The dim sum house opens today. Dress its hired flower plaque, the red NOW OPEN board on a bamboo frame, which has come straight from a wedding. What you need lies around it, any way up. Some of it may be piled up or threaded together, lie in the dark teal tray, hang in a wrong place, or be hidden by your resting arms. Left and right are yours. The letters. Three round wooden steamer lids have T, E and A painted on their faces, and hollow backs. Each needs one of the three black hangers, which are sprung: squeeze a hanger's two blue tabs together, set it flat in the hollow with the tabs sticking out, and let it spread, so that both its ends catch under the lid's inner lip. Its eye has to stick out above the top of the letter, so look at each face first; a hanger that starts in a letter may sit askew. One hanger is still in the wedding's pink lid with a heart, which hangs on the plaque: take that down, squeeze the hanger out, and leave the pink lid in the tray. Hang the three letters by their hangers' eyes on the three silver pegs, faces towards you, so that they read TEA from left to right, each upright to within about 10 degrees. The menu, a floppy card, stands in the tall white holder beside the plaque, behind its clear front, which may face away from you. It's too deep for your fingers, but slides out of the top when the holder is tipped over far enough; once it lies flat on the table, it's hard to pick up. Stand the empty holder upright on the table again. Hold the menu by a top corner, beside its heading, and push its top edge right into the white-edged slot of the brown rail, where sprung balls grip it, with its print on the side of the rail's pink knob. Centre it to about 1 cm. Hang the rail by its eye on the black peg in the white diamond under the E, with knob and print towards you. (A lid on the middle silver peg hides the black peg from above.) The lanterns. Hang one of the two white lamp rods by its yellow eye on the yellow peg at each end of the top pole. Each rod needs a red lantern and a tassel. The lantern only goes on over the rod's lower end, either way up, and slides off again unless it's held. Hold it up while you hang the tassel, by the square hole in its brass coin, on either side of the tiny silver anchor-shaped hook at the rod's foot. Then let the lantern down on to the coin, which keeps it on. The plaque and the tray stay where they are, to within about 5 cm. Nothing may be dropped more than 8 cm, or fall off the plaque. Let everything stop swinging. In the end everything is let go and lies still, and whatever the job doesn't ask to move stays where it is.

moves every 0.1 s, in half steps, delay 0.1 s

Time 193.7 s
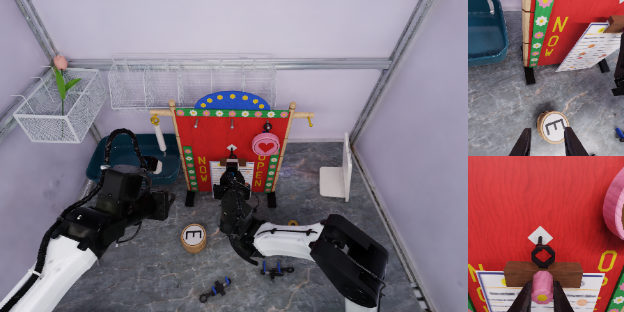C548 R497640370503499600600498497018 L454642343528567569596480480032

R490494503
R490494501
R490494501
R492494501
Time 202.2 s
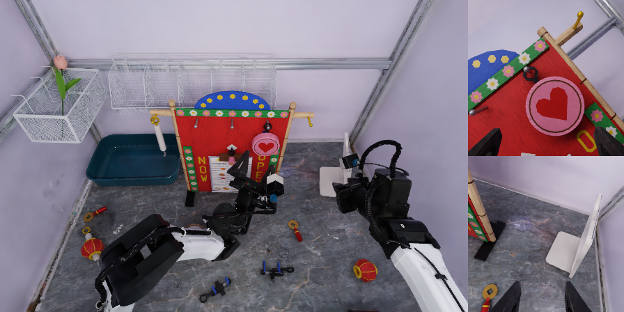C548 R579637355496554584596478519039 L517624365533458585579562501089

R511504488494486499500 L506522501
R497502492498488498500 L506522503
R489498493500490498500 L504520501
R489496491500492498500 L504514501
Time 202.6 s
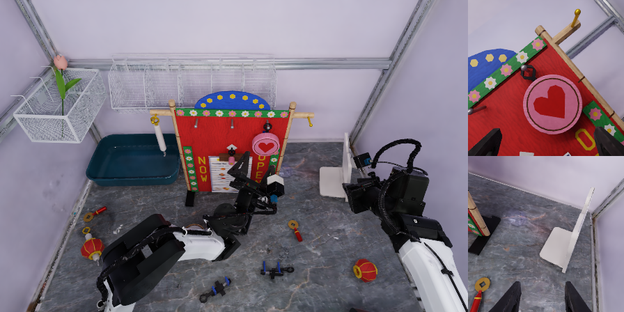C548 R581638355494556583595478522039 L517626365533459585578563500089

R489496491500492498500 L502508500
R489496491500492500500 L502506500
R489496491500492500500 L502506500
R489496491500494500500 L502506500
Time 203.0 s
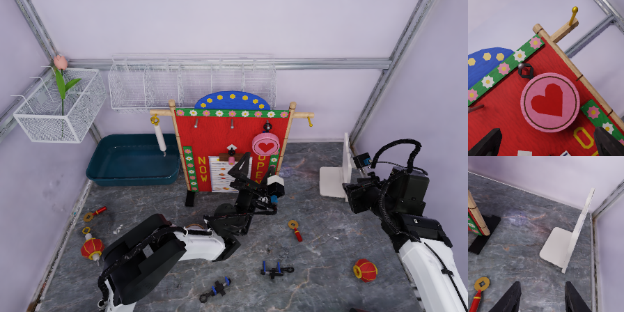C548 R581638355493556583595477523039 L517626365533459585578563500089

R491496493 L502506500
R493496495 L502506500
R493494495 L500506500
R496494497 L500506500
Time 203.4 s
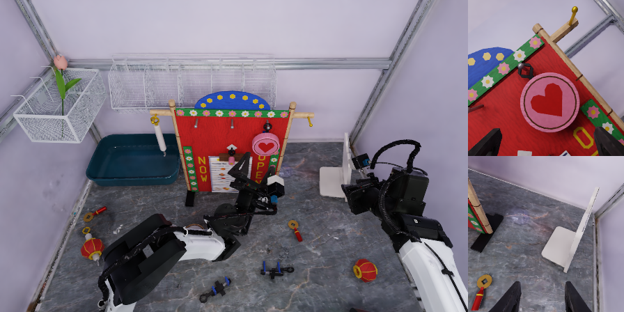C548 R580638354492556582594478525039 L517626366533459585578563500089

R498496498 L500506500
L500504500
L500504500
hold
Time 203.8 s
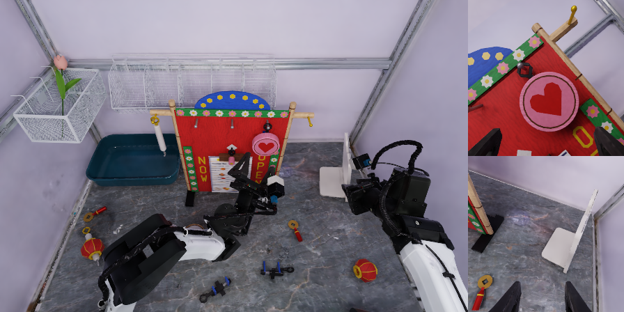C548 R580637354492556583594477525039 L517626366533459585577563500089

hold
hold
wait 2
L510498515498502502500
L520498530497502504500
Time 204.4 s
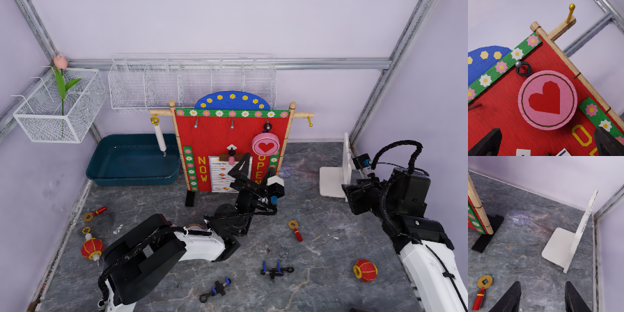C548 R580637354492556583594477525039 L517627366534460585577564499089

L524490541
L522480545
L517478534
L514478528501504496500
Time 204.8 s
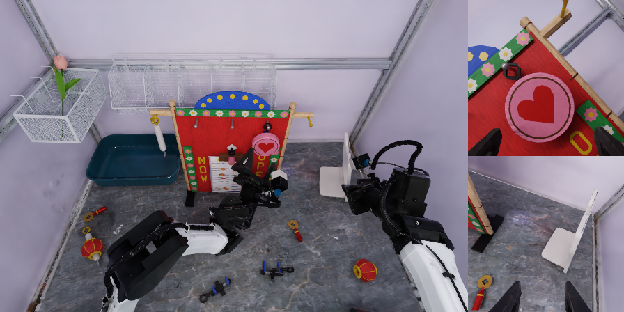C548 R580637354492556583594477525039 L520626372534462586575566499090

L513480524501504496500
L511478525501502494500
L509478521
L507472519503502494500
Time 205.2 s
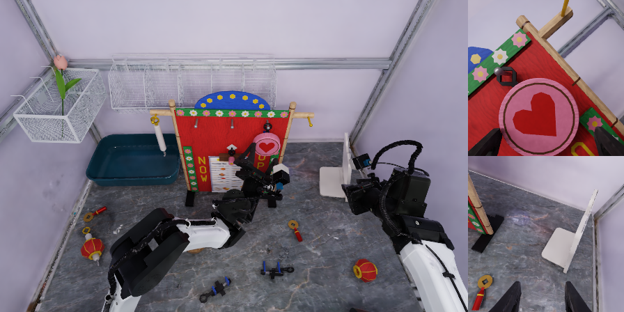C548 R580637354492556583594477525039 L522625375535463586575566498090

L505468522505502491500
L505470520505500491500
L502476514505500493500
L503482506503502496500
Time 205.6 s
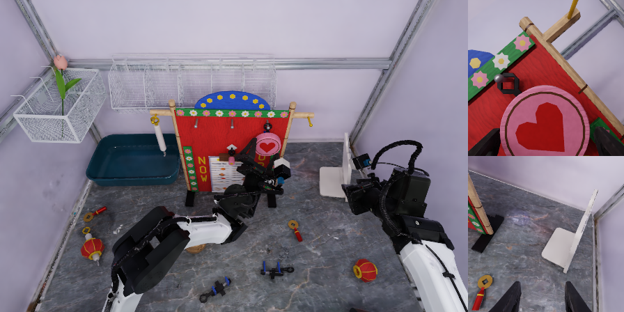C548 R580637354492556583594477525039 L522623377534461586577564499090

L503484504
L501484504
L501484504
L501486504
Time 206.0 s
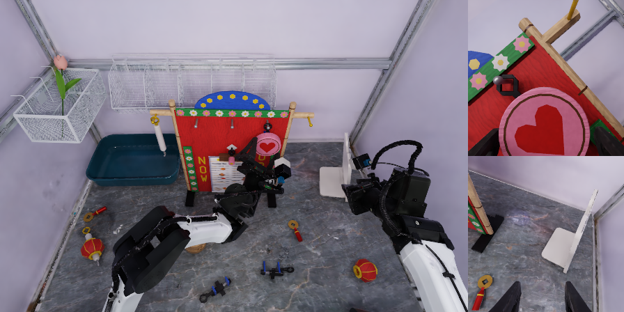C548 R580637354492556583594477524039 L522623377534461585577564499090

L500488502
L500496502
hold
hold
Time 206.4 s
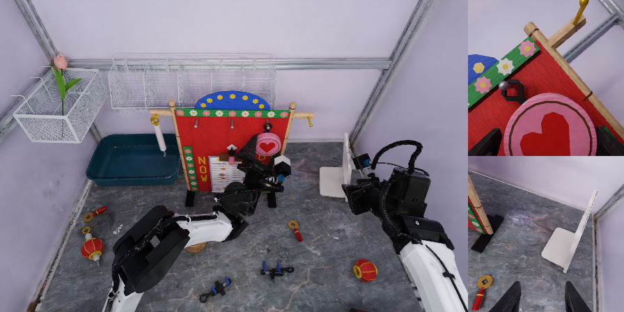C548 R580637354492556583594477524039 L522621378534460585578563499090

hold
hold
hold
L500498498500500500475
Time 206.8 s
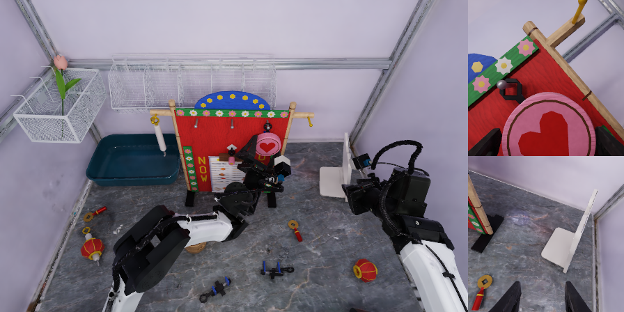C548 R580637354492556583594477524039 L523622378534460585578563499090

L500498498500500500475
L500498498500500500486
L500498498500500500487
L500498498500500500488
L500498498500500500488
L501494496
L503488494
L503488494
L503488494
L501488494
L501488496
L499488496
L498488498
L498488498
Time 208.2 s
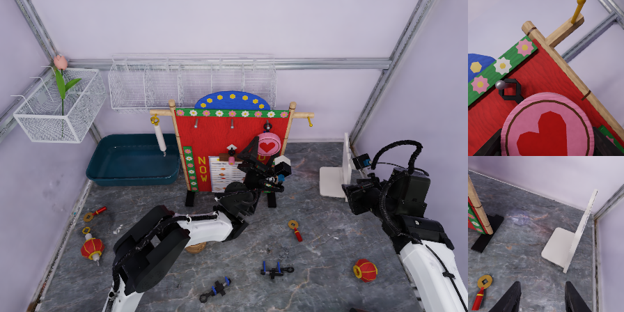C548 R580637354492556583594477524039 L523622378534460585577563499077

L498490498
L498490498
L498490498
L498490498
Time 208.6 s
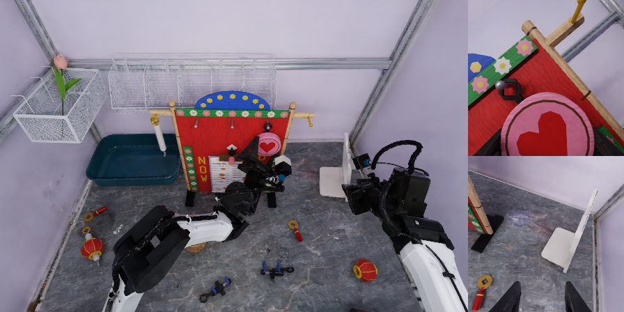C548 R580637354492556583594477524039 L523622378534461586577563499077

L498490498
L497490496
L497492496
L497492496
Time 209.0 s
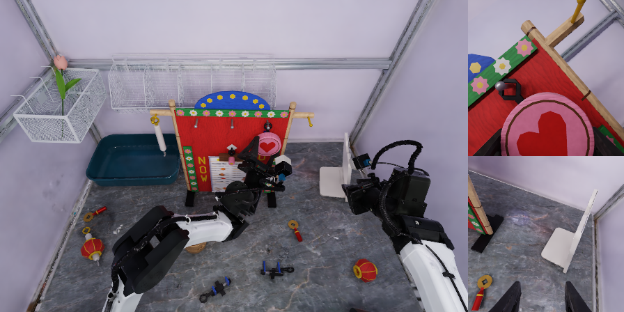C548 R580637354492556583594477524039 L523622378534461586577564499077

L497492496
L499492496
L500494498
L500496498
hold
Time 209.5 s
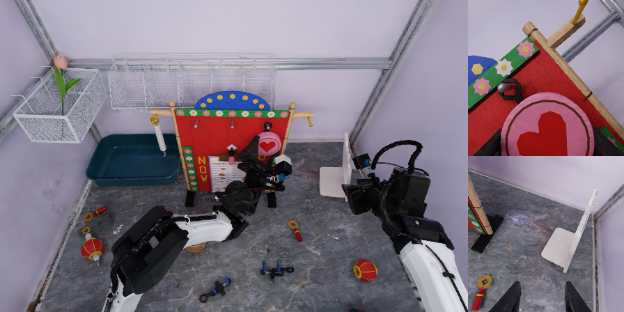C548 R580637354492556583594477524039 L523621378534461586577564499077

hold
hold
hold
hold
hold
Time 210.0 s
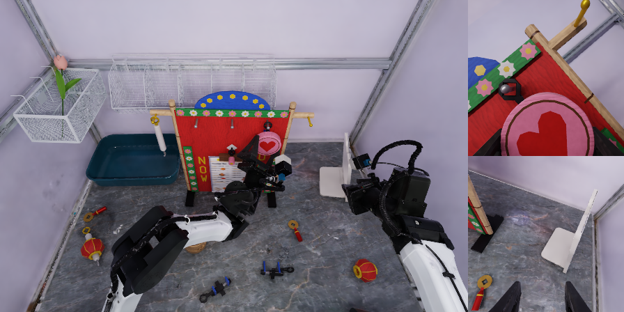C548 R580637354492556583594477524039 L523620377534460585577563499077

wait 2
L500500502
L500498502
hold
L500498500
L501496496
L499496492500498498490
L498496488
L496496484
L496498482
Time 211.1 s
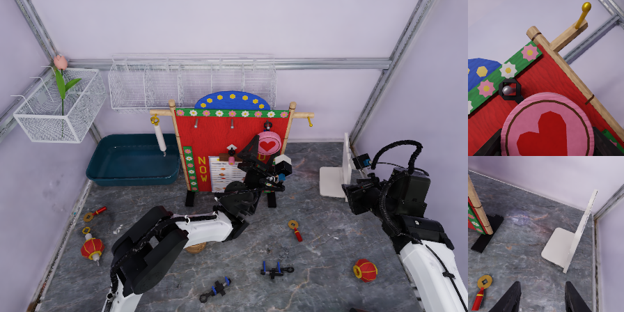C548 R580637354492556583594477524039 L523620376534459585578563499077

L494502483
L493504479
L493504477
L493504477
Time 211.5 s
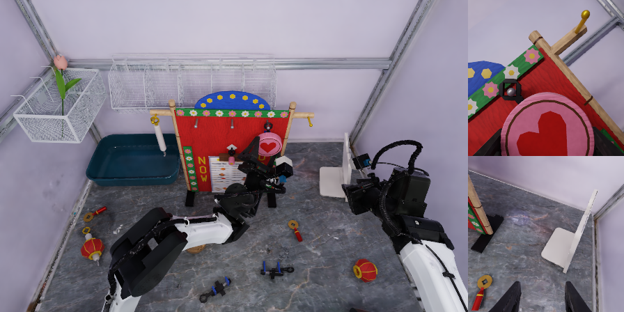C548 R580637354492556583594477524039 L523619374533459585578563499077

L495504478
L495506478500498502490
L496510484
L494514489
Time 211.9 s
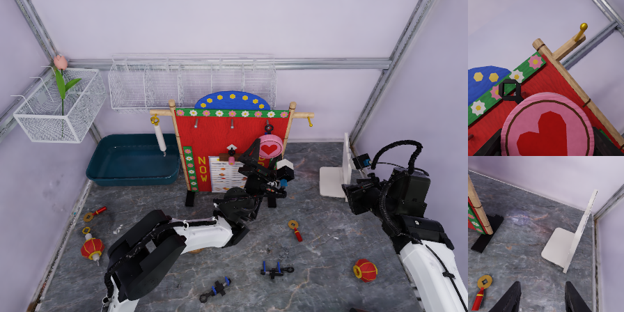C548 R580637354492556583594477524039 L523618371534458584578562500077

L495514495
L494516497
L496516497
L496516497
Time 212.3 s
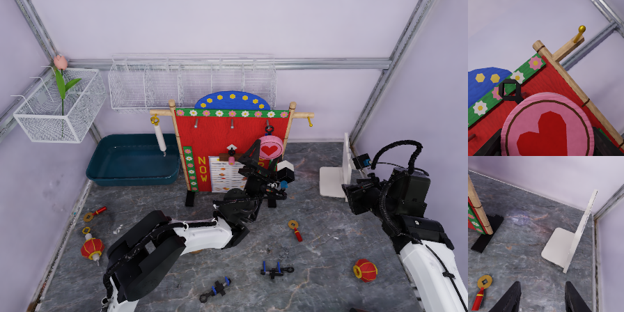C548 R580637354492556583594477524039 L523618371534458584578562500077

L496512499
L498506498
hold
hold
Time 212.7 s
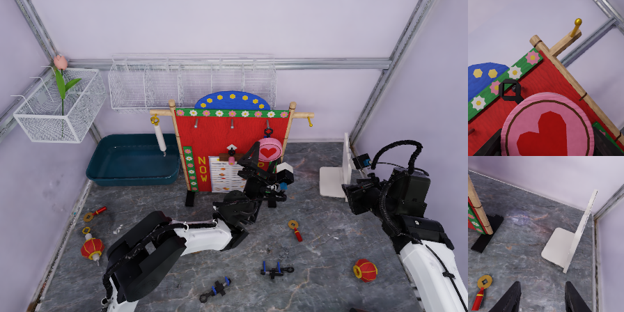C548 R580637354492556583594477524039 L522620371533459585577563500077

hold
hold
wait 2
L499496478501504496490
L498490454503504494490
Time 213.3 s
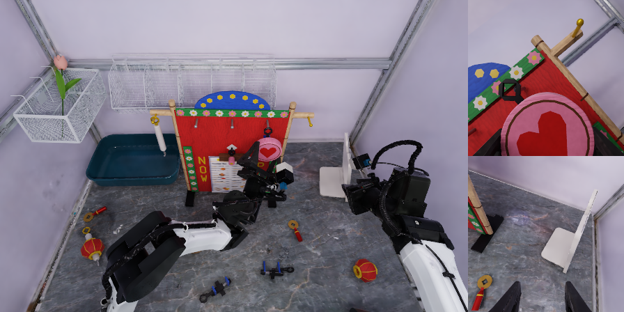C548 R580637354492556583594477524039 L522620370533459585578563500077

R474496489501486508500 L489484431499524476490
R449490479502474516500 L479474420496542456490
R412476459505456525505 L466474426488558441490
R385462439509442533505 L463474432483566432490
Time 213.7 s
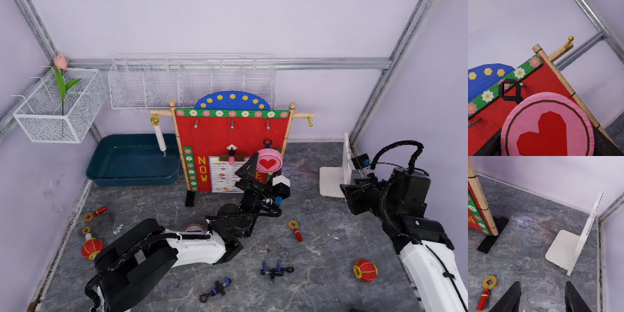C548 R576636353483554583593481531041 L520620358540458581584553486078

R367452423509432535507 L463482436474572431490
R359450416509428537505 L464488440469574432490
R359452416507426535507 L464492440463576434490
R361450416505426536500 L465492438459578435490
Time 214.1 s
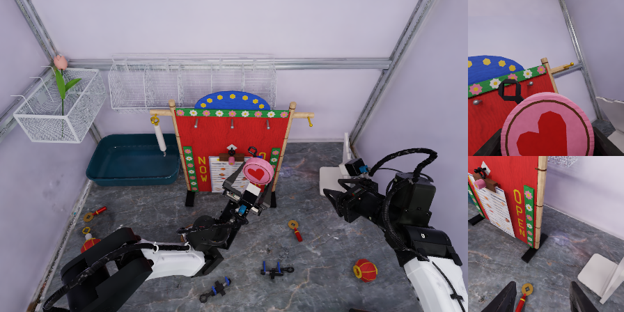C548 R558627343450542576581491558050 L513618348551454573586521453078

R366448417503428534506 L467496438453580440490
R370442419503428534500 L467498438450580444490
R374434418504428532507 L469502438445580449490
R378426422506428531505 L471506437441580453490
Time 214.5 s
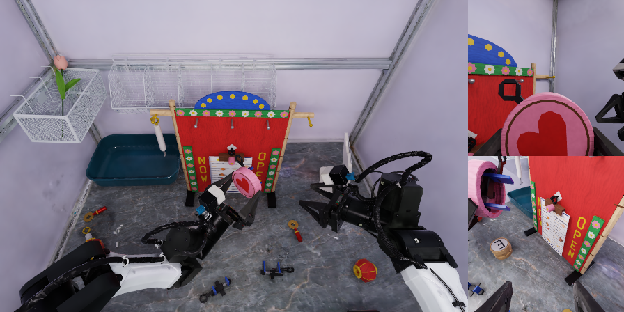C548 R538621331421532552555500583057 L505616338561452563565485425078

R381424423504428530506 L474514439436580458490
R383422427502430530500 L476522441431580465490
R395430438501440524506 L476526445427580469490
R406436450501450520500 L476526445424578472490
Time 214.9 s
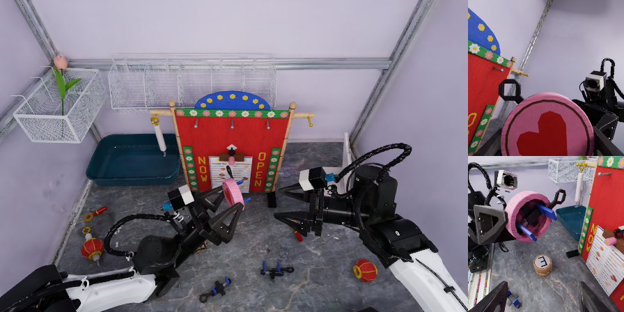C548 R520614321404521519521506598065 L498615327571452551528453417078

R419450471500468516500 L477524453426570476490
R423464484500482512500 L478522459431562479490
R438478490497492506500 L485520476444548485490
R453486496494498503500 L488520489454534490490
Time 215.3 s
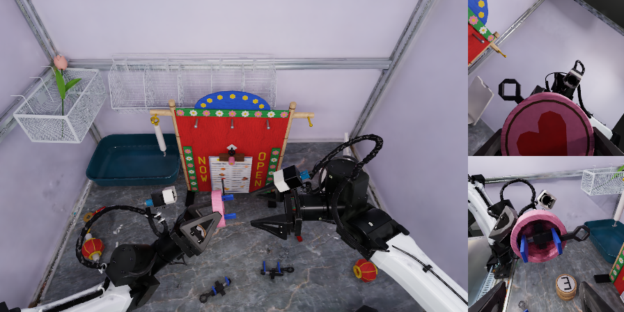C548 R506611316401516503504508600067 L492613318578453542496430429078

R476488501 L498522502465522497490
R490486501496500503500 L503524510476512499490
R500484502 L506522511482506502490
R500486502 L506522513486502504490
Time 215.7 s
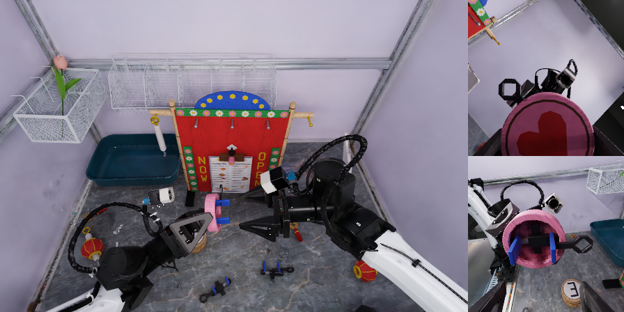C548 R503612316401517502504511599067 L491613316579454540488423437078

R502486500 L506522513490502503490
R502486500 L506520513492502503490
R502486500 L506520513492500503490
R502486500 L506516511494500503490
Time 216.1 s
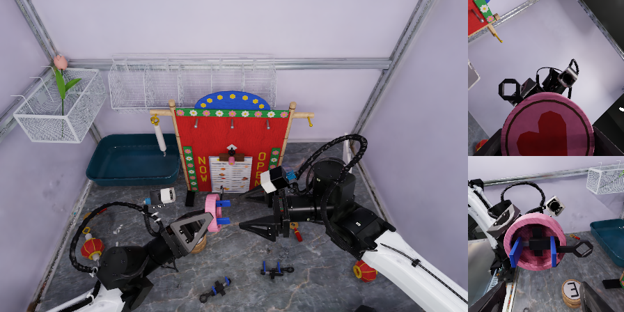C548 R503612316401516502504511599067 L491614317580456541488421440078

R502486500 L503510508
R502490500 L501506506
R500496500
hold
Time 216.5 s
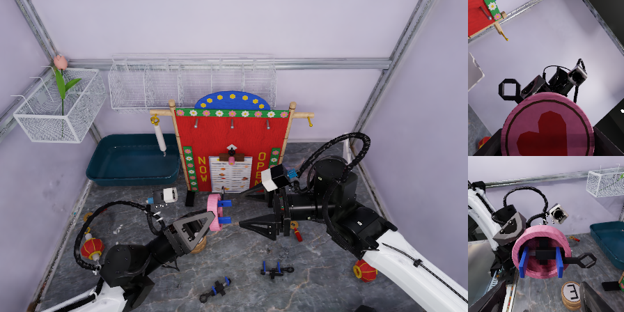C548 R503610316401515502503511599067 L491616318580458542489420441078

hold
hold
hold
hold
